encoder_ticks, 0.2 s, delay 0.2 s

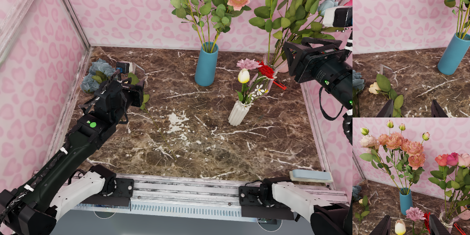R joints 10 63 104 -53 -10 -2, 266 -227 513, 91 35 -20, 35 -93 -3, 47. L joints -25 51 44 -12 -12 -7, 310 195 278, 92 -21 -33, -20 -98 4, 45. Camera -122 28 871, 46 3 -89, 6 -100 0
2164,2766,3237,1441,1934,2030,47,1765,2626,2547,1909,1916,1971,45

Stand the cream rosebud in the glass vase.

2419,2849,3311,1273,2181,2090,46,1998,2553,2643,1600,2173,2106,42
